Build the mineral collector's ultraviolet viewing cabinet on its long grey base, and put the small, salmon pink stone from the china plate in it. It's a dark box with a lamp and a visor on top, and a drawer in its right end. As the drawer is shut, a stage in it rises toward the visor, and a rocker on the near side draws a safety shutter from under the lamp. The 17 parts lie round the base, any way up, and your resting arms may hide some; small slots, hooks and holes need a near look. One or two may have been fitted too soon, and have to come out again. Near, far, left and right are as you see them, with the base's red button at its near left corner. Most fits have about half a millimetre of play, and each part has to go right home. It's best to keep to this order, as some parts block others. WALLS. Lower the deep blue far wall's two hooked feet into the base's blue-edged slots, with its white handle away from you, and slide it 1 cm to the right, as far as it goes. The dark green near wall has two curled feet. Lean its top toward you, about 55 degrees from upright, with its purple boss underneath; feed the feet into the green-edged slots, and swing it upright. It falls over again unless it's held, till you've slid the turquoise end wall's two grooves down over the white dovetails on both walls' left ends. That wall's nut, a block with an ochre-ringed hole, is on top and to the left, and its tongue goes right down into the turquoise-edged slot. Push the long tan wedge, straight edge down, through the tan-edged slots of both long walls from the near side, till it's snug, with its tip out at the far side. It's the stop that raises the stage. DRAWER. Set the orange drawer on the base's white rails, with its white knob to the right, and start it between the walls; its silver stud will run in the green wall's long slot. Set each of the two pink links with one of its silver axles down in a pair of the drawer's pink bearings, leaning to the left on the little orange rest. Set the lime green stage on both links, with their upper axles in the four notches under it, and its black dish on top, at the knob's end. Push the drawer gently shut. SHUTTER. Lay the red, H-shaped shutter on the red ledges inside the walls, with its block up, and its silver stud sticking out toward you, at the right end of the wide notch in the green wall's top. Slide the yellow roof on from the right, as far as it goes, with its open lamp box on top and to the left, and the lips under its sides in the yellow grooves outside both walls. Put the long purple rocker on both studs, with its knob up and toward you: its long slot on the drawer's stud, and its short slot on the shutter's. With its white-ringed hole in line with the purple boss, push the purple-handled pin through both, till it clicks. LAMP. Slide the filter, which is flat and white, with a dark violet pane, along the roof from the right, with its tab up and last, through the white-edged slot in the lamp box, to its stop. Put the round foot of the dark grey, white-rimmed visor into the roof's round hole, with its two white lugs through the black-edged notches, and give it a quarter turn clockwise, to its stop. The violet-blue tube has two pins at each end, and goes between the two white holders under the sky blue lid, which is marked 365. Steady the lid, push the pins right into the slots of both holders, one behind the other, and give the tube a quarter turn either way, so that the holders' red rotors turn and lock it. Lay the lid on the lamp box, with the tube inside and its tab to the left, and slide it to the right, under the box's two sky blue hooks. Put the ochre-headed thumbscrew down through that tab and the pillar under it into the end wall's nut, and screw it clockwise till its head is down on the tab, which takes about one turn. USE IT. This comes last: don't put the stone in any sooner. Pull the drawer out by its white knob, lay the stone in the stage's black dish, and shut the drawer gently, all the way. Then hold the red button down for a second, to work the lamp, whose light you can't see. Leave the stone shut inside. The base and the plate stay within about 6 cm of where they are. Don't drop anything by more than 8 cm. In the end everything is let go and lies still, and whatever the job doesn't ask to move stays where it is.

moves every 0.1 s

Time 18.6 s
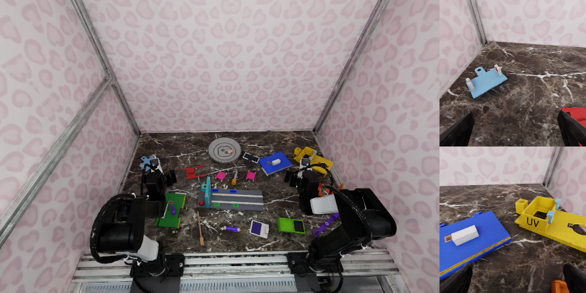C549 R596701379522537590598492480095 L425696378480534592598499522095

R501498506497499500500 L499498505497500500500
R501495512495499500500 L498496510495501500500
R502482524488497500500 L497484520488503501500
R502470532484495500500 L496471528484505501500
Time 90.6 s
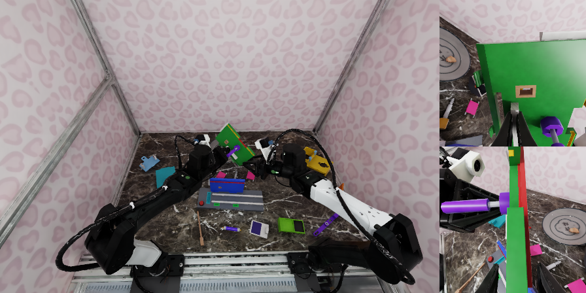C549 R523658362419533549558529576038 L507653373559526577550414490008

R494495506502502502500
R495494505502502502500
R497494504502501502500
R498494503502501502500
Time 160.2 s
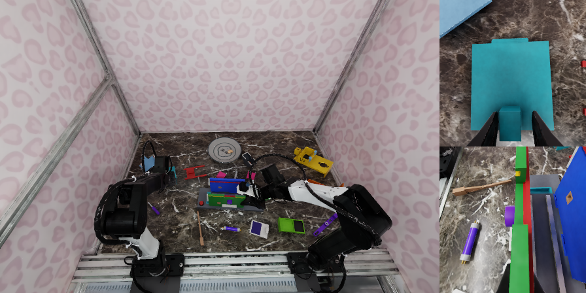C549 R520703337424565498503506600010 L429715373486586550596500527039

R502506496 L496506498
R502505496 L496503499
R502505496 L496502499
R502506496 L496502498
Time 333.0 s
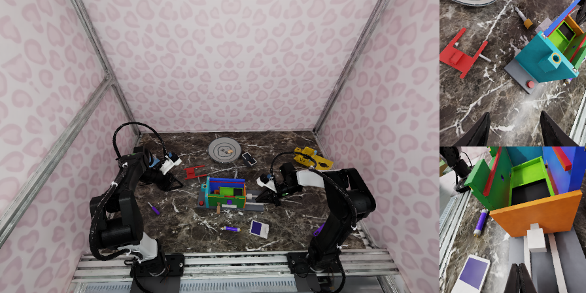C549 R539706342413547486505536593000 L452688356563576514557467425058

R547475510481527489500 L483540570511535541500
R549462497480535489500 L491540567510533536474
R551458486479541489500 L497540564509530532474
R550465476481542491500 L502535551507524525485
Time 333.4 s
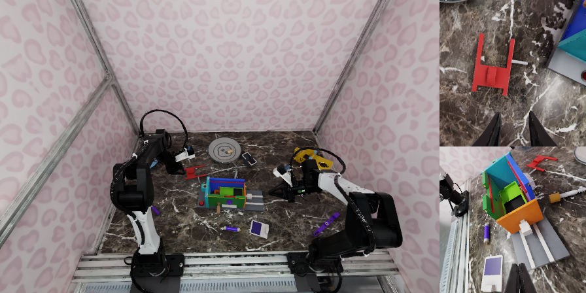C549 R551689342412547510533544583000 L453700378539592505536490407032

R547474476484542492500 L505531541506520519500
R540490480487536492500 L504522528504513513500
R534499484490531492500 L503516521503509509500
R528508491492523492500 L500510512502505506500
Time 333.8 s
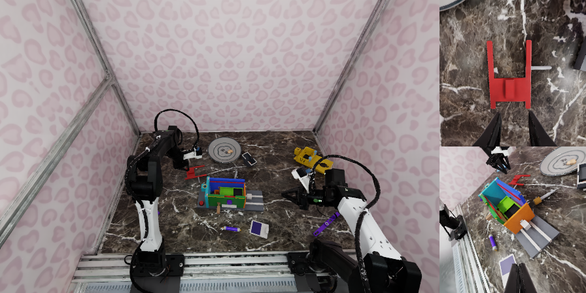C549 R560678334418546535556547568000 L456706386529596504523497403032

R524513497494518491500 L498507507501502504500
R520516502494513491500 L497506504500501503500
R518517505494510490500 L497506504
R518516506495509490500 L497506504
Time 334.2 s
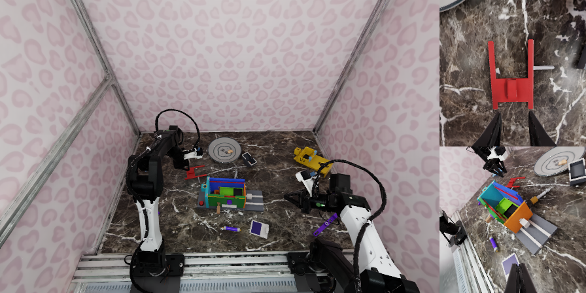C549 R561678332420546539559549564000 L456706387527596504522498402032

R518516507495508490500 L497506504
R518516507495508490500 L498505503
R517516507496508489500 L499504502
R515514506497506490500
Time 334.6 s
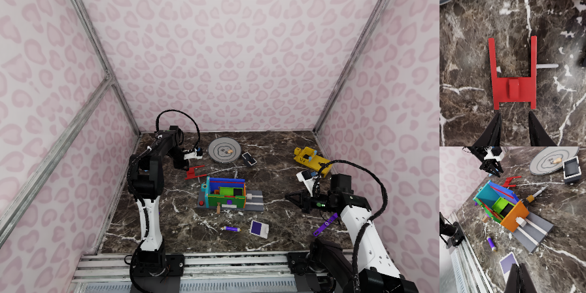C549 R562679333422548541562549561000 L455708387526597504521498402032

R512512505497505491500
R510510504498504493500
R507506503499502495500
R504503502500501496500
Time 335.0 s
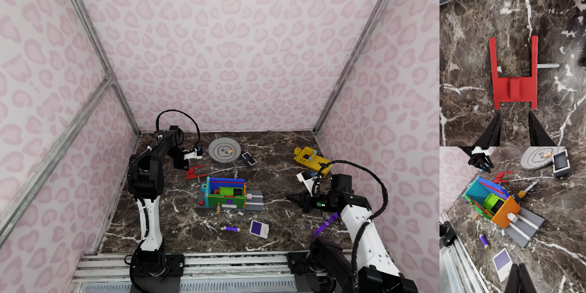C549 R565682334427553542567547557000 L455708388526597504521498402032

R502501501
hold
R499497501
R499497501
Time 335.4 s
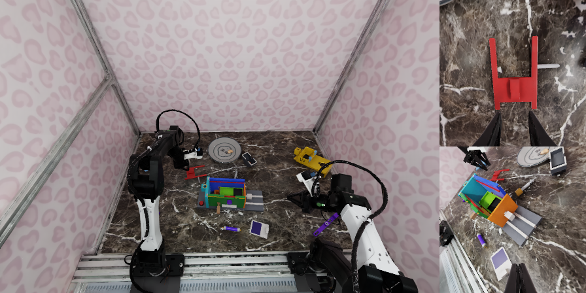C549 R566683334428555542568546557000 L455708388526597504521498402032

R499497501
R499497501
R499497501
R499497500
R499498500
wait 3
L502505507503500499500
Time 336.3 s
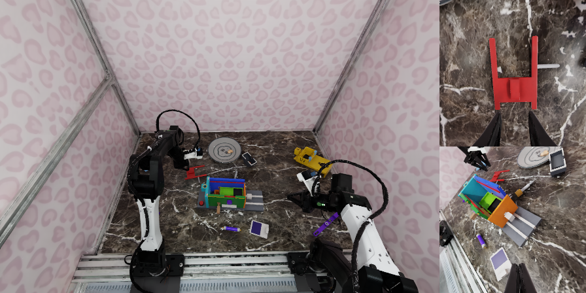C549 R566682334428555543569545557000 L455708388526597504521499402032

L505511514507499499500
L505511512506499499500
L505516504502499499500
L504519496498499499500
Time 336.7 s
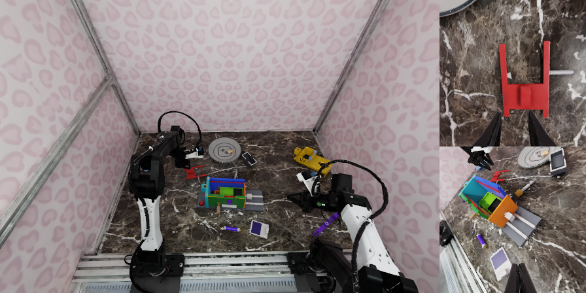C549 R566682334428555543568545557000 L457710391526596510520504402032

L503521492496499500500
L502519491496499500500
L503516492497499500500
L502514493497498500500
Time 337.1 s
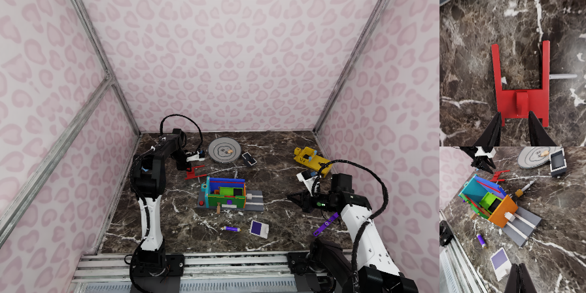C549 R565682334428555543568545557000 L458714390526596508519503402032

L502514493497498500500
L501512494497498500500
L500513492496498500500
L500513490496498500500
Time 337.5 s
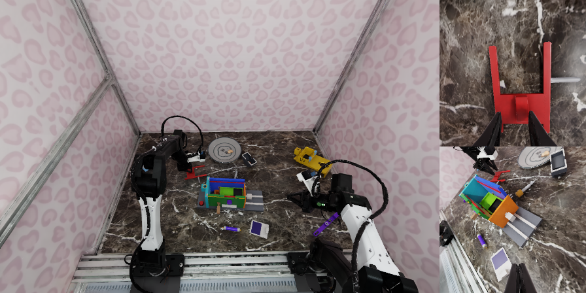C549 R565682334428555543568545557000 L458716390526596507519502402032

L500513490496498500500
L500511490496498500500
L500508493497498500500
L500506493497498500500
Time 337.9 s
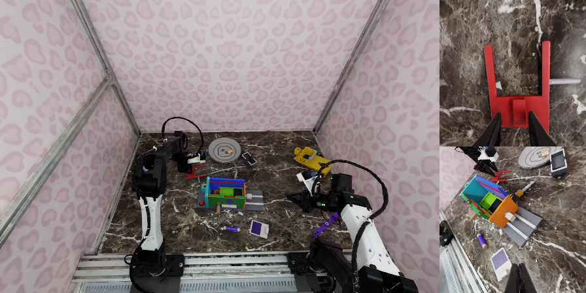C549 R565682334428555543568545557000 L458717390526596507519502402032

L499506493497498500500
L499506493497498500500
L499506493497498500500
L499505494497499500500
L500503496
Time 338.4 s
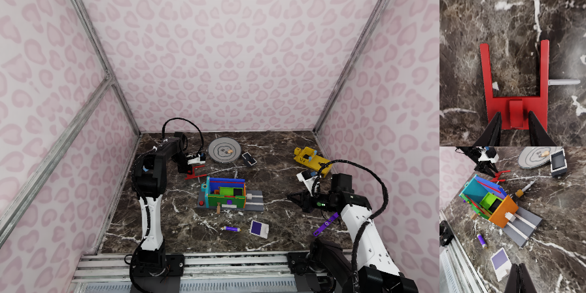C549 R565682334428555543568545557000 L458718389526596506520500402032

L500502498
L500501498
L500500498
L500500498
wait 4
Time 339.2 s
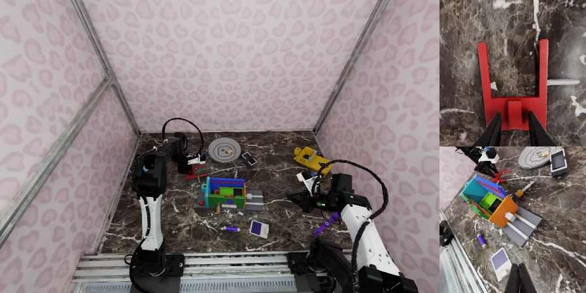C549 R565682334428555543568545557000 L458719388526596505521499402032

L500500499500500500468
L500500500500500500468
L500500500500500500487
L500500500500500500487
L500500500500500500487
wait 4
L499491491496500500490
L498483481492500500490
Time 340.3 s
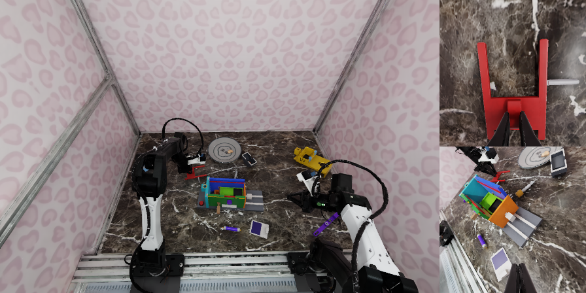C549 R565682334428555543568545557000 L458719387526597503521498402013

L502466484493499500490
L506451490497499499490
L518431496504501497490
L530417497509502495490
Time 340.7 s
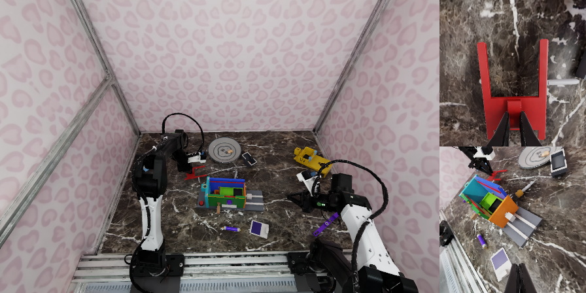C549 R565682334428555543568545557000 L460710384526597497520492402013

L539405490512504494490
L543400485514505492490
L540403475513504491490
L536407469511503491490
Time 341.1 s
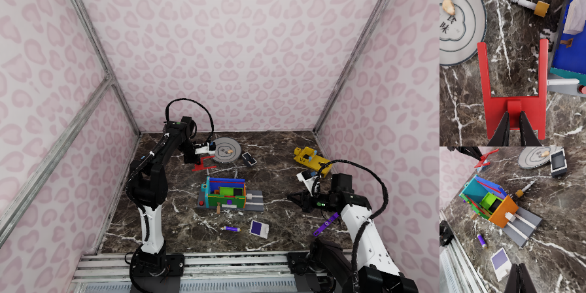C549 R565682334428555543568545557000 L474685380531595506514502401013

L538419460507503492490
L542429455505504493490
L547461448497507497490
L550488445490508501490
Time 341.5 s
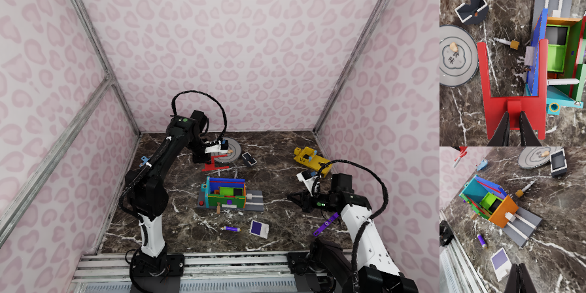C549 R565682334428555543568545557000 L486670369535594507507504400013

L546511449487509504490
L543523455486508505490
L532531469489506505490
L523534479492505504490
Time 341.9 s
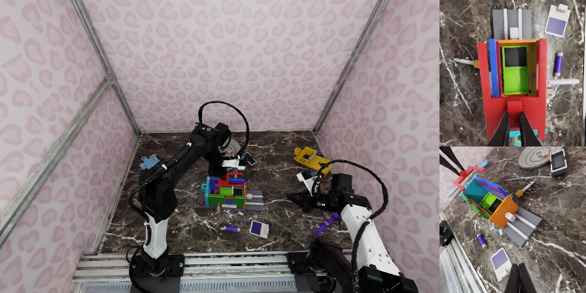C549 R565682334428555543568545557000 L502678351527595487493488401013

L510526487495502502490
L504516494498500501490
L502506500
L503499503502499498490
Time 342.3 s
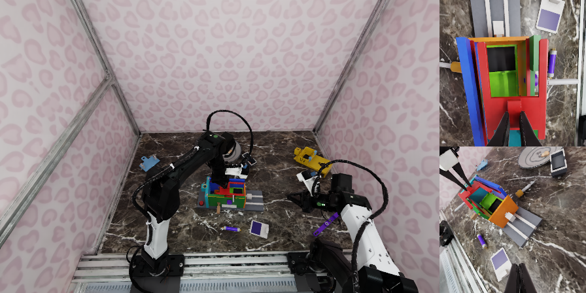C549 R565682334428555543568545557000 L503685347523595480493482402013

L503496505503499497490
L503496505503500497490
L502496504503500497490
L502495504502500497490
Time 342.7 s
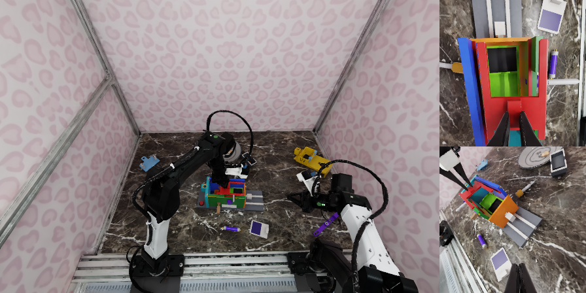C549 R565682334428555543568545557000 L503685347523595481493482402013

L502495503502500498490
L502494502
L502494502
L502494501
L502494501
L501495501
L501495501
L501495501
L501496501
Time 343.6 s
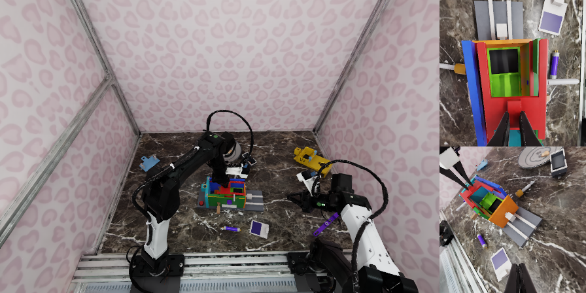C549 R565682334428555543568545557000 L504684348524595482492483402013

L500496500
L499498499
hold
hold
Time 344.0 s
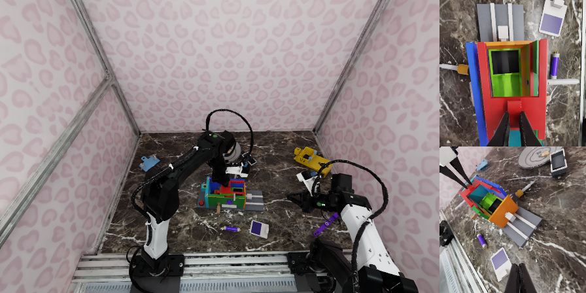C549 R565682334428555543568545557000 L504683348525595483492484402013

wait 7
L499504502
L498506504500499500490
L498510504
L498513503
L498513502
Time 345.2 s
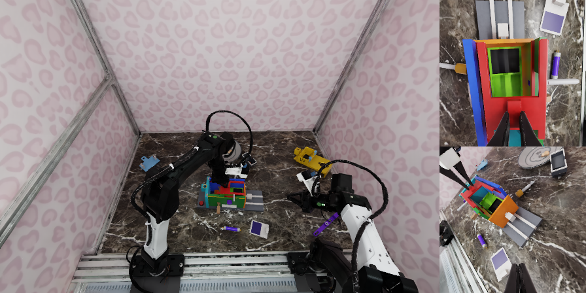C549 R565682334428555543568545557000 L504685348525595482493484402013

L498510501500499500490
L499506502
L499503503
L499501503
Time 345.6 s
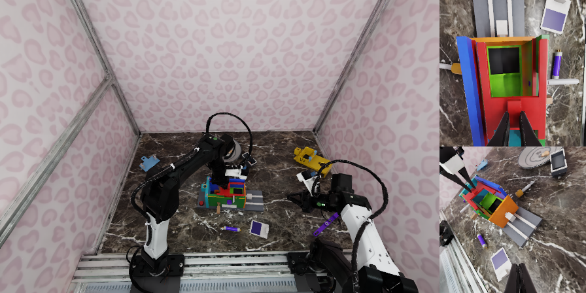C549 R565682334428555543568545557000 L503687348524595482493483402013

L499501502
L498501503
L498501505500500500490
L499501506
L500500507
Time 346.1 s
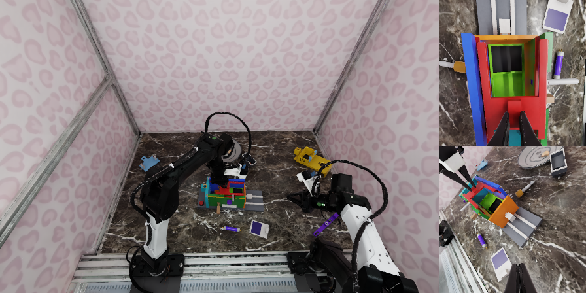C549 R565682334428555543568545557000 L503687349525595483494484402013

L502500506
L502501505
L502505504500501501490
L503507504502501501490
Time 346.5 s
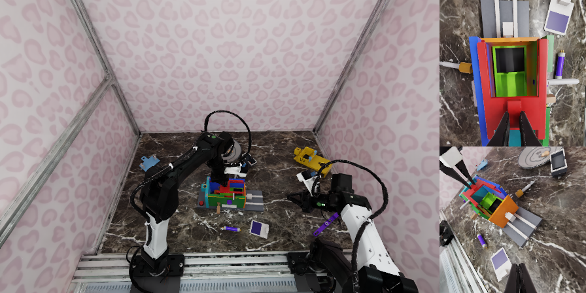C549 R565682334428555543568545557000 L503686350526595484494485401013

L503507505504501501490
L503508505505500501490
L502507504507500501490
L502504505509500501490
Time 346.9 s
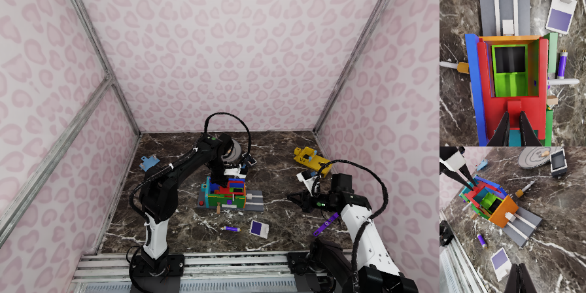C549 R565682334428555543568545557000 L503688349526595485494487401013

L502502506510500501490
L502502506510500501490
L503503506509499501490
L503504507510499500490
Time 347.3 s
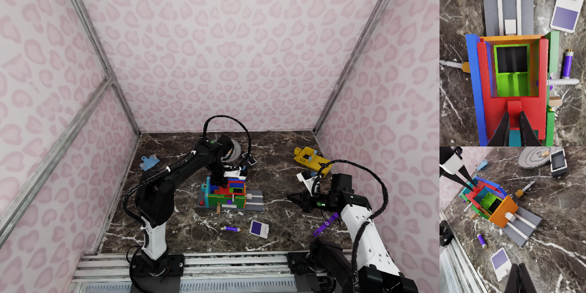C549 R565682334428555543568545557000 L503688349527596491493493400013

L503505504508499501490
L503506502507500501490
L503505501505500501490
L502506500503500502490
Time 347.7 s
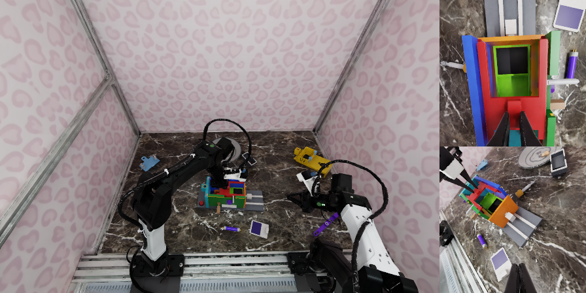C549 R565682334428555543568545557000 L503689349527596495493497400013

L501506500502500502490
L501506500502500502490
L501505500502500502490
L501503500502499502490
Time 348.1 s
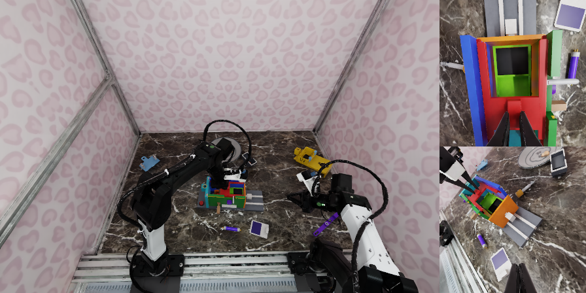C549 R565682334428555543568545557000 L503690349528596496493498400013

L501503500502499503490
L501503500
L500503500
L500503500
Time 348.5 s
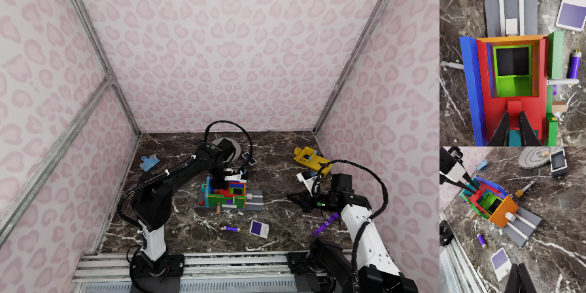C549 R565682334428555543568545557000 L504690349526596497493499400013

L499502501
L499502500
hold
L499502500
hold
hold
hold
hold
hold
L500501500
L501502501
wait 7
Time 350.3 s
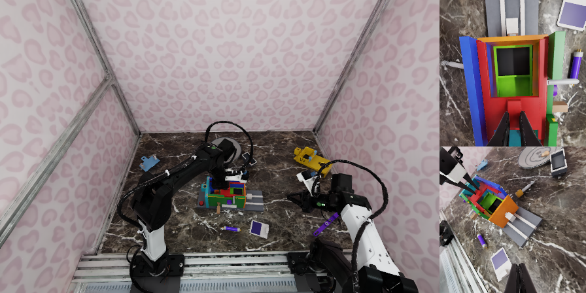C549 R565682334428555543568545557000 L504690349526597498494500400013

hold
L501501501499500500514
L501501501499500500511
L501501501499501500509
L501498500
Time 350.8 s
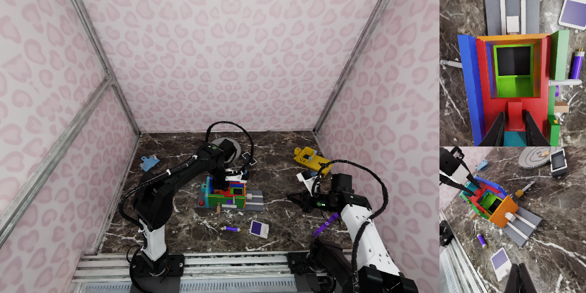C549 R565682334428555543568545557000 L504691349524597498494499400024

L501498500
L501498500
L501498500
L501498500
L502498500
L502498499
L502498499
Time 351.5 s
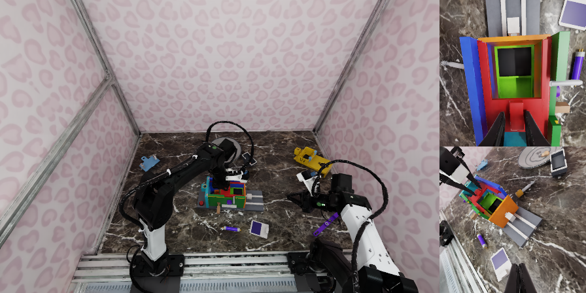C549 R565682334428555543568545557000 L504691349525597498493499400024

hold
hold
R507502503496500494521 L500499500500500499510
R514505505493500488521 L500499500500499499510
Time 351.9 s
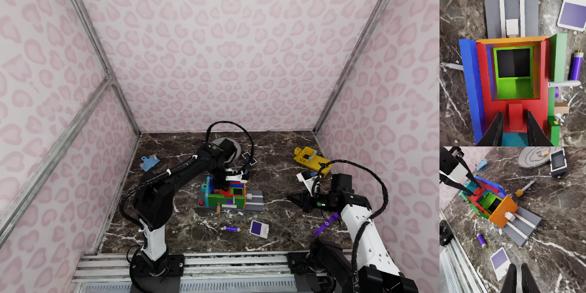C549 R566682334429556542569545557012 L504691349526597497493499400030

R526495523491500481516 L494492492496500501506
R535486538491499477500 L488485485493500502500
R542482553492497474500 L486472487489494494500
R546485558491496472500 L484463492486488486500
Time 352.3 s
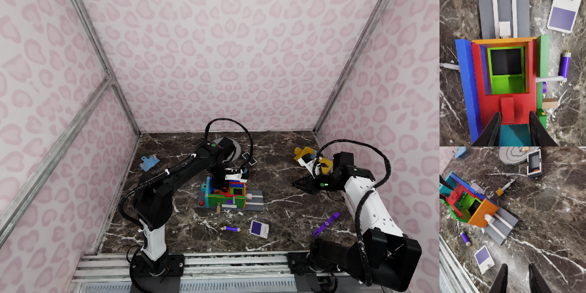C549 R576677350440572536576535555020 L503687347528596491494492400033

R548494557490494472500 L466458501484476478500
R549501557488494472500 L451453507483467472500
R550513554486492472500 L437458507484460467500
R550519552485491471500 L432468504484457465500
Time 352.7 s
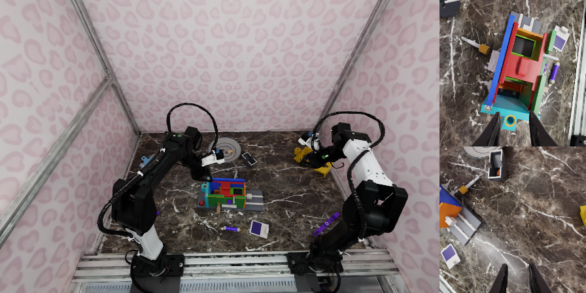C549 R590676373459587528579519558020 L484676352555584494526476407033

R550529548484490471500 L435488495486458466500
R550535545484490472500 L439501491489459467500
R545542541485490475500 L451510484491465473500
R541545538486490477500 L460513481493470478500
